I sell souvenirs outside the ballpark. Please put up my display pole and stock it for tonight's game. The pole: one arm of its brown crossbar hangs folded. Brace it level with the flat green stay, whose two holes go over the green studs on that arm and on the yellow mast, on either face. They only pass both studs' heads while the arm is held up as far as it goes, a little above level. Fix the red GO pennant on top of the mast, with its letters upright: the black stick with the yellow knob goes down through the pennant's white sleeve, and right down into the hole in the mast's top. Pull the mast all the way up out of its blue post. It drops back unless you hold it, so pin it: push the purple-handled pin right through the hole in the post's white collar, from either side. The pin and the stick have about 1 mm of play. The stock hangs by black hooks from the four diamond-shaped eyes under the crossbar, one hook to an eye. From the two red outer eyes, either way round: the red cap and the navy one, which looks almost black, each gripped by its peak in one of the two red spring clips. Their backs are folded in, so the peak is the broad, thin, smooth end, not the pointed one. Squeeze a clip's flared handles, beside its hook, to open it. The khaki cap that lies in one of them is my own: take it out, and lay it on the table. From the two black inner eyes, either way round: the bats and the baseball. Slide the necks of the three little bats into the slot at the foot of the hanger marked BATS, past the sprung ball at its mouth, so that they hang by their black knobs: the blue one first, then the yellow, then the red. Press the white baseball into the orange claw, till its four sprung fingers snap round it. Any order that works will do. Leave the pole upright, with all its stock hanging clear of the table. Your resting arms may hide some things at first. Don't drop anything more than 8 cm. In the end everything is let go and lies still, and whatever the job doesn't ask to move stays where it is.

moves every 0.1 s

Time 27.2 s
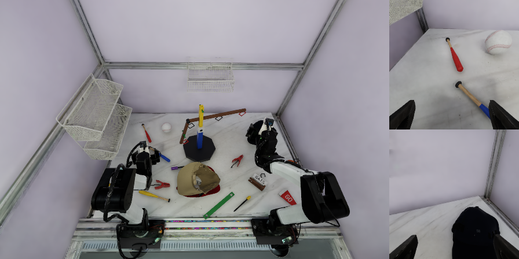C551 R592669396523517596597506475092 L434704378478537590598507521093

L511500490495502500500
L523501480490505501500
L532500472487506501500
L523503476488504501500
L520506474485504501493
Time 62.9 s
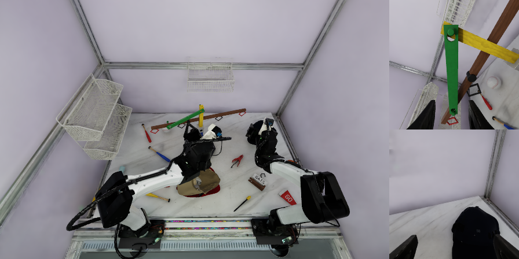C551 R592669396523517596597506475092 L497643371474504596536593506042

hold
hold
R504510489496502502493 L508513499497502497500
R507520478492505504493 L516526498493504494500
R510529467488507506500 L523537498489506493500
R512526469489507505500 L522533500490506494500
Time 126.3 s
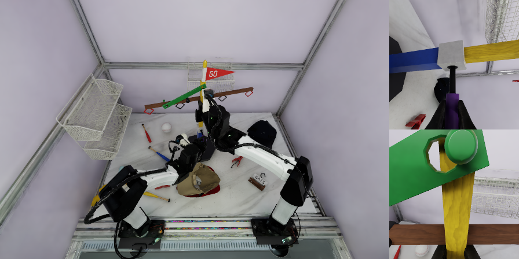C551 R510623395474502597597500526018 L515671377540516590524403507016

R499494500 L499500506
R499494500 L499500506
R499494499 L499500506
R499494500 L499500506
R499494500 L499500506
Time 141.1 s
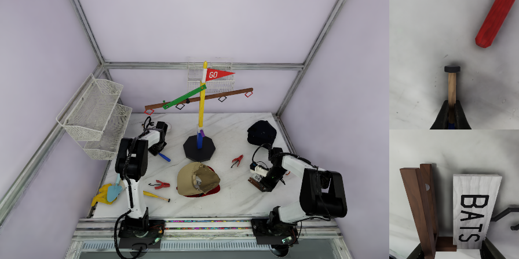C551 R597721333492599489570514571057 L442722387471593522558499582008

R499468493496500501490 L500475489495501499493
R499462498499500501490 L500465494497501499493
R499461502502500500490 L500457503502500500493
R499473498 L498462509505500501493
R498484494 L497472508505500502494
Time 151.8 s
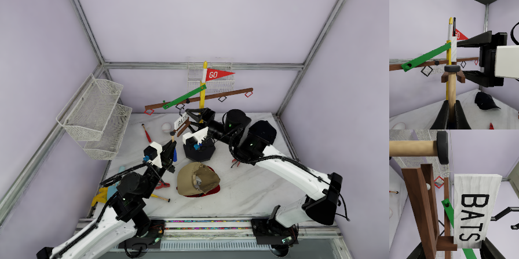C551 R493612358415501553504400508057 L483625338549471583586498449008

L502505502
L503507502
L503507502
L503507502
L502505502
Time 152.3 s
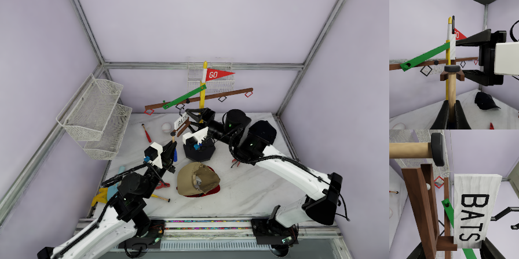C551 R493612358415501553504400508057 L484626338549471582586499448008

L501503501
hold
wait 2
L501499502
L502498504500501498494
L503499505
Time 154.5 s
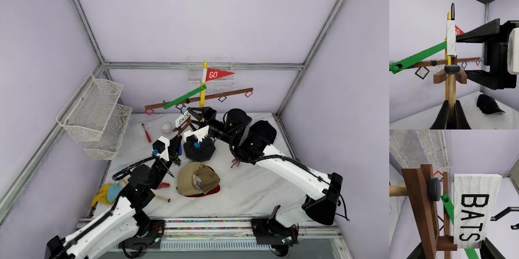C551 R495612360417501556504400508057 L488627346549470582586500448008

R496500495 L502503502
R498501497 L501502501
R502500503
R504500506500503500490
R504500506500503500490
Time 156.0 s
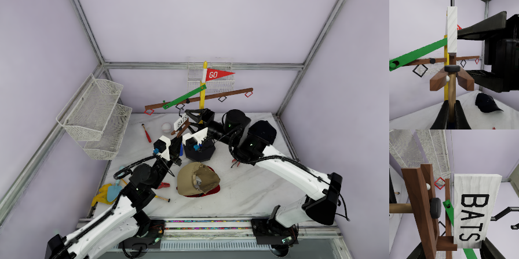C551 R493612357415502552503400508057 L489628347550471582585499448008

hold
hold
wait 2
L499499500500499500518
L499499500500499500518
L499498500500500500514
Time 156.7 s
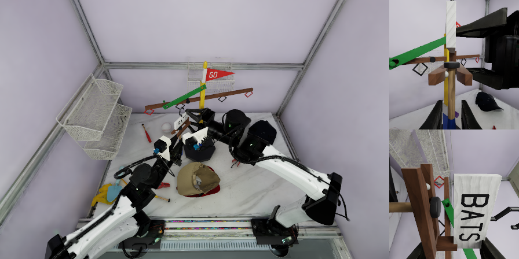C551 R493612358416501554504400508057 L489629347550472582585499448024

L500497499
L500496499
L500497500
L496508492499499502500
L493516485498499504500
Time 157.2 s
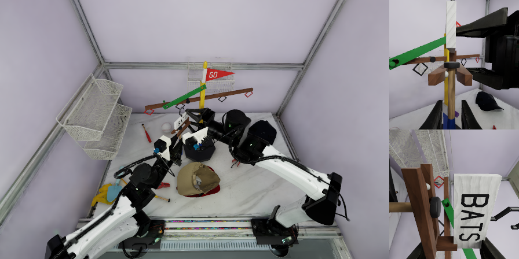C551 R493612358416501554504400507057 L488629346550472582585499448024

L492525483497499506500
L494529487496499507500
L496526491496499506500
L499524494496499505500
L498517492498500503500
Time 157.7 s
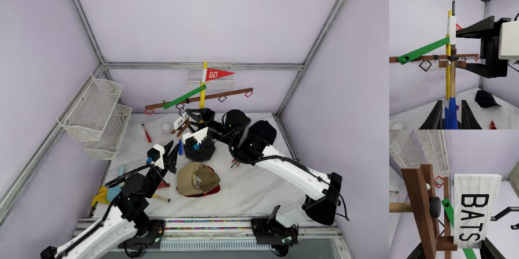C551 R493612358416501554504400507057 L484630339549471582586499448024

L498513493
L499513494498500502500
L500513495498501503500
L500513495498501502500
L499513495
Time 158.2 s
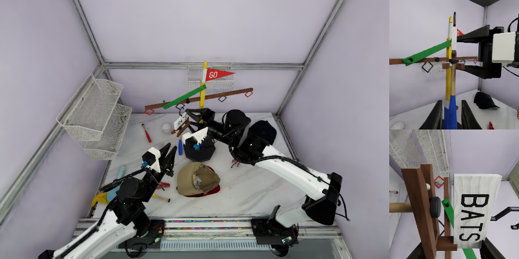C551 R493612358415501553504400507057 L482629336549469582585498448024

L501514497498501503500
L503515499498501503500
L505516502498500503500
L505516502497500503500
L505515502498500503500
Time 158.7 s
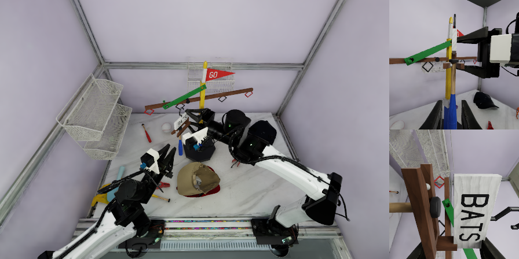C551 R493612358415501553504400508057 L482629335549469582585497448024

L504514502498500503500
L503512502499500503500
L502506501
L501502500
hold
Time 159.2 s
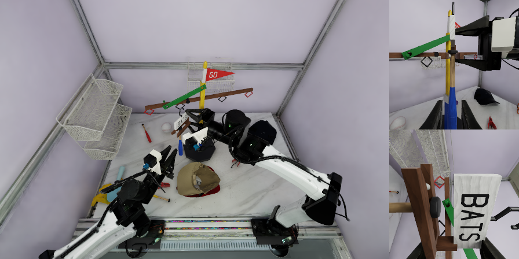C551 R493612358415501553504400508057 L482632336550472582585499448024

hold
hold
hold
L505502494498506505500
L511505489495512511500
L511504488493517517500
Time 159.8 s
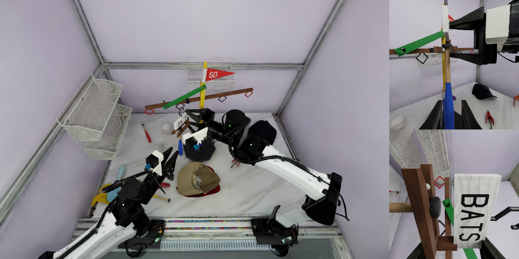C551 R493612358415501553504400508057 L484634335555477580583503444024

L507500489493519520500
L505501489492521522500
L509507486490524524500
L513512484488526525500
L512514483488526525500
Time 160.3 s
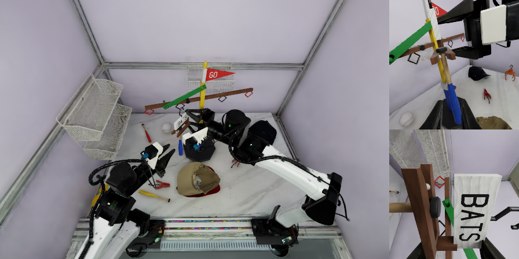C551 R493612358415501553504400508057 L481631335569499572571518432024

L509515481488526525500
L506515480489525524500
L503518478489525524500
L501522477489524523500
L497526476490522523500
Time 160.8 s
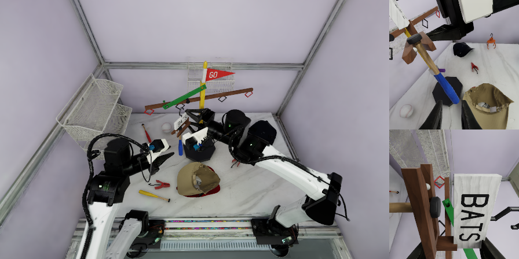C551 R493612358415501553504400508057 L480635334578531554546528416024

L493529475490521522500
L488535476491519523500
L484538478491518523500
L484543477491517521500
L483544478490516520500
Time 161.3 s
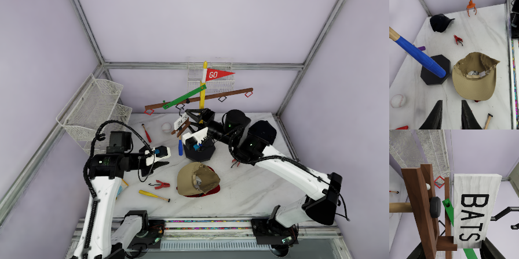C551 R493612358415501553504400508057 L474649331573559534520528406024

L485537480492513516500
L484538482492512515505
L482541483492511515505
L482539484492510514500
L481539487493509515500
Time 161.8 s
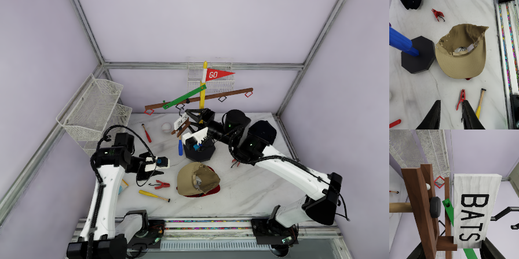C551 R493612358415501553504400508057 L468664328563575520502524403028

L480540490494509515500
L479542492494508515500
L478543492494508514500
L478542491493508514500
L479541490493508514500
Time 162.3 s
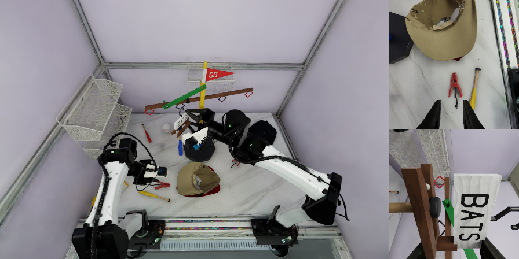C551 R493612358415501553504400508057 L460681327549587509487518402028

L482542487492508513500
L485542485491508512500
L487539484490508511500
L492525488492506508500
L496520488494504505500
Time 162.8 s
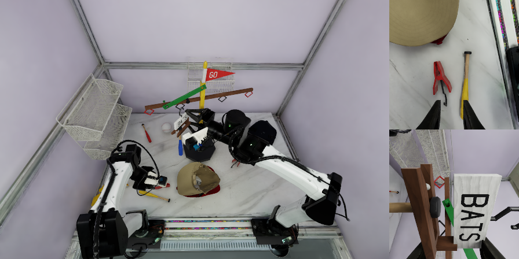C551 R493612358415501553504400508057 L455696324536593499476508403028

L499517488494502503500
L500518485493502502500
L501515486494501501500
L502513487494501500500
L502510488494500500500
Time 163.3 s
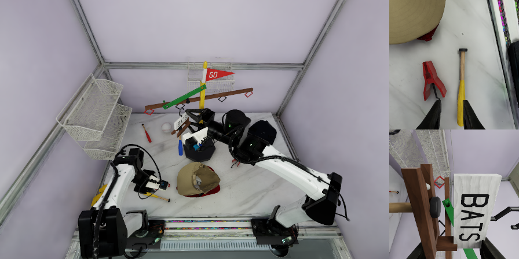C551 R493612358415501553504400508057 L454702322533594496473505404028

L502508488494500500500
L502508488494500500500
L502509487493500500500
L502508487493500500500
L502505488493499499500
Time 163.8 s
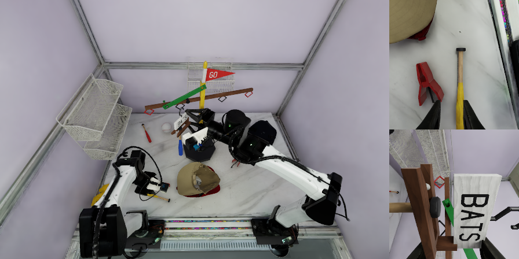C551 R493612358415501553504400508057 L454706321532595495472505404028

L502502489493499499500
L503500489494499499500
L503500488493499499500
L502499488494499499500
L502499488493498499500
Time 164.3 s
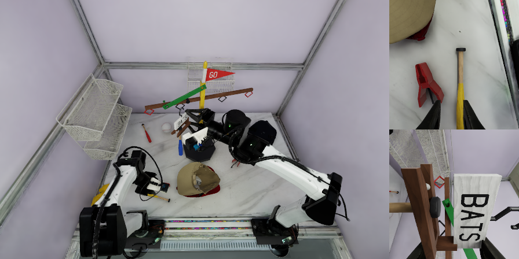C551 R493612358415501553504400508057 L454706321531595495471504404028

L502499488494498499500
L502499490495498499500
L502500493496499499500
L501500496
L501500499
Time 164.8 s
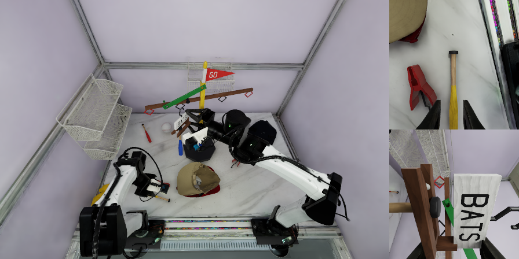C551 R493612358415501553504400508057 L455706318532594490472499404028

hold
hold
hold
hold
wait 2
L503512506503499499500
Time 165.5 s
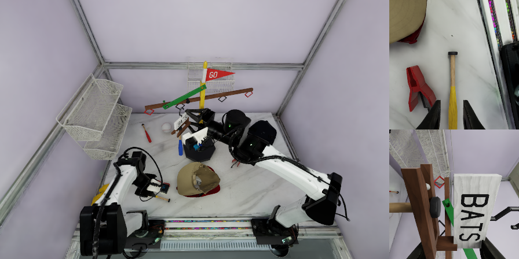C551 R493612358415501553504400508057 L455706318532594490472499404028

L505525510505498500500
L507533508505498500500
L508532508505499500500
L507526509505499500500
L507522508504499500500
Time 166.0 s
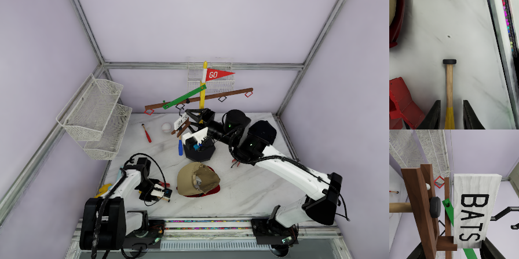C551 R493612358415501553504400508057 L457718316532594489473498404028

L505516506503500500500
L504512503
L502506504
L502503504
L501502504502500500495
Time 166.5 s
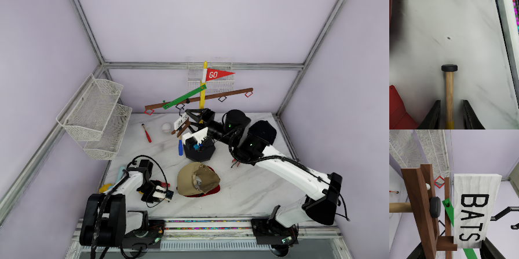C551 R493612358415501553504400508057 L459721316533594489473498404028

L500502504502500500495
L500501503501500500491
L500501502501500501491
L500501502501500501491
L499501502501500501492
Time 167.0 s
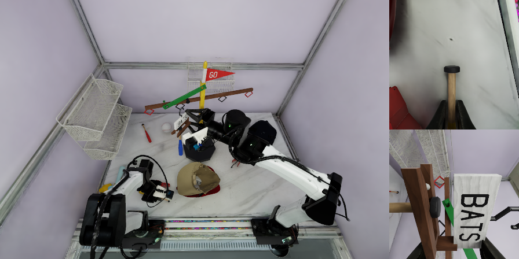C551 R493612358415501553504400508057 L459721317533594490473499404013

L499501502501500501494
L498501501501500501495
L498501501500500501495
L498501501500500501495
L498501501500500501495
L498485496498500501506
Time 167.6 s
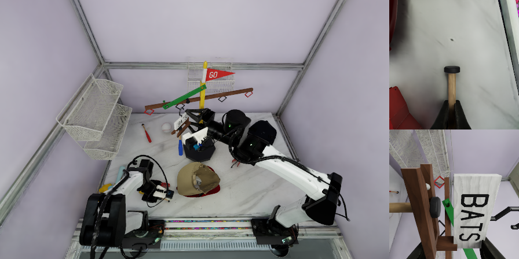C551 R493612358415501553504400508057 L459721317534594490473499404008

L498469492496500501500
L498462497499501501500
L499462504502500501500
L499477500
L498487496
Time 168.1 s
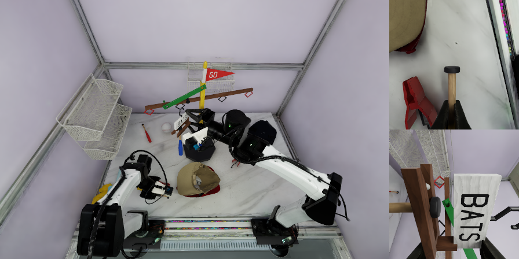C551 R493612358415501553504400508057 L459712318533594491473501404008

L498493495
L499493498
L499493500
L499493501
L499494502
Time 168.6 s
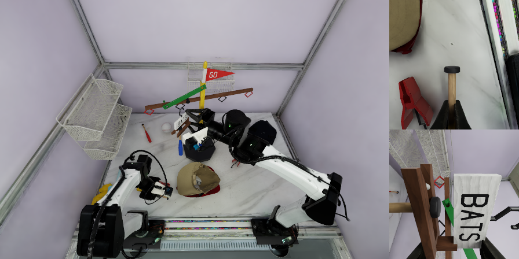C551 R493612358415501553504400508057 L459711317533594490473499404008

L499496501
hold
hold
hold
hold
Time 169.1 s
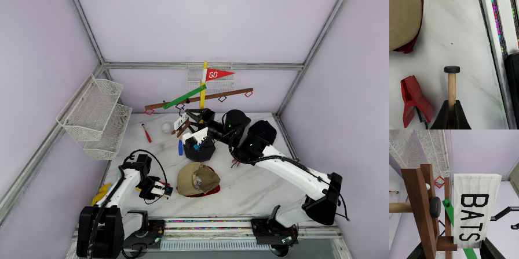C551 R493612358415501553504400508057 L459710317533594490473499404008

hold
L508476498500496493490
L516452496499491486493
L522432499501487479494
L525426499500485474494
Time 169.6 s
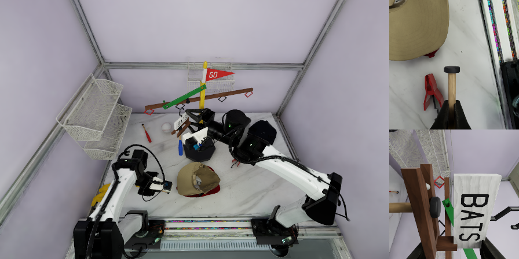C551 R493612358415501553504400508057 L461696319542591499480508402008

L525428498499485472494
L526429498499485472494
L526430501500486471494
L525430503502486471494
L523434506503486470494
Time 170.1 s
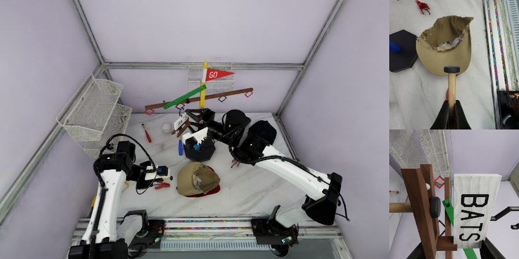C551 R493612358415501553504400508057 L468669321565575514502517402008

L522436507504486470494
L519439511506486470494
L516439516508487471494
L513446518507487470494
L511452519507487470494
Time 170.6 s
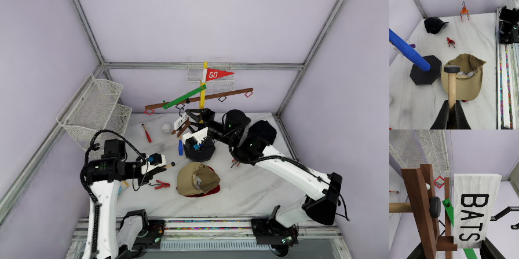C551 R493612358415501553504400508057 L473648324580550534527521406008

L512457515506488470494
L512461512505490470494
L508463514506489471494
L503464517507487473494
L500464518509486473494
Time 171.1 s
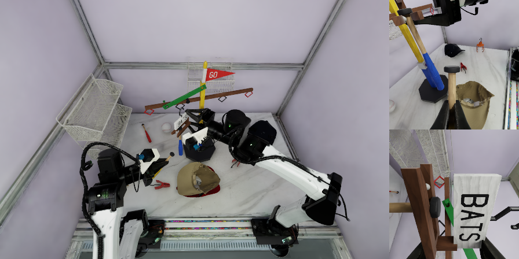C551 R493612358415501553504400508057 L477639326583522551550513414008

L498460518511486474494
L495458517513485474494
L493456517515483475494
L494461514515483474494
L495465511516483473494
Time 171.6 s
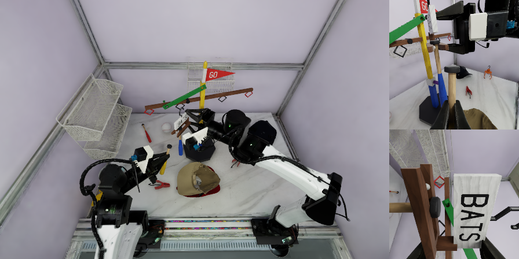C551 R493612358415501553504400508057 L479632329578494562563503422008

L498474513512485477494
L498479516510487482494
L497482517508488486494
L494485515507490490494
L495487515506492493494
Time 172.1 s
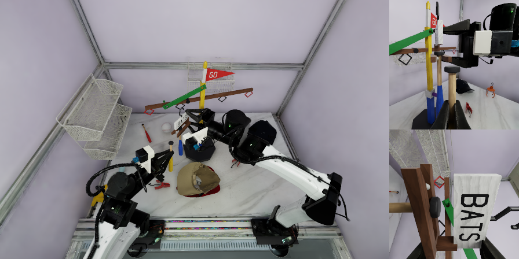C551 R493612358415501553504400508057 L481630331572480567568495426008

L498486512506495495494
L501486511507497496494
L503486509507498497494
L503485507508498497494
L502484505508498497494
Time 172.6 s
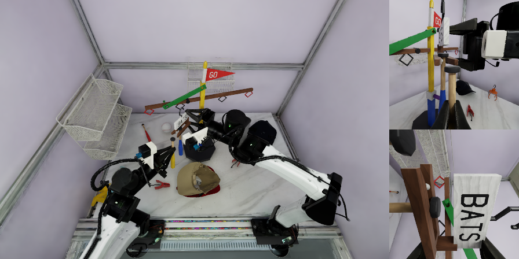C551 R493612358415501553504400508057 L483630335571480568568494427008

L499483503508498496494
L497484502508498497494
L496484501508498497494
L497485500508498497494
L497485500508498497494
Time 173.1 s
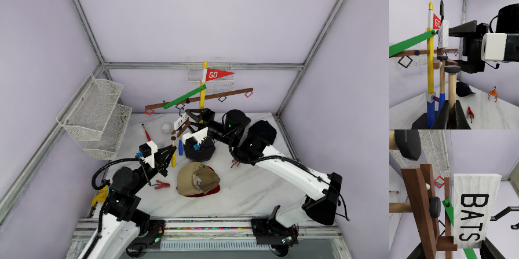C551 R493612358415501553504400508057 L484629335571478568568494427008

L497487500507498497494
L498490500505498498494
L498494500504499499494
L499498501
hold
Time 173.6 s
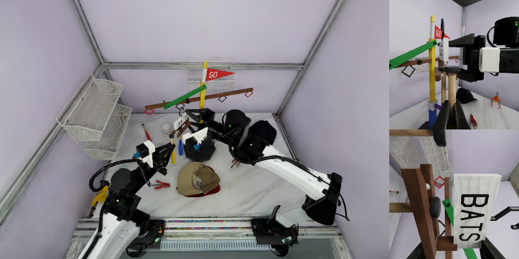C551 R493612358415501553504400508057 L483625335569472567569497428008

L501503501
L501505501
L500504501
L500503500
hold
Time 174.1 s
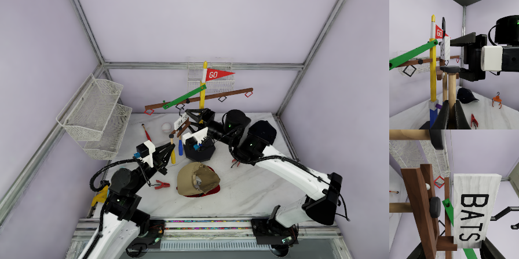C551 R493612358415501553504400508057 L483625336568473568570497428008

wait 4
L502500502
L503499505500500499494
L503499506
L503498507
L503497506
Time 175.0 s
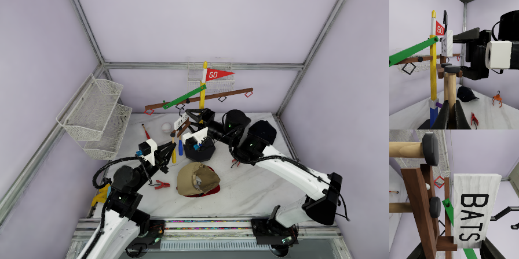C551 R493612358415501553504400508057 L484627338569474568570496428008

L503496504
L504497505
L504497505
L504497506
L503497507502499498494
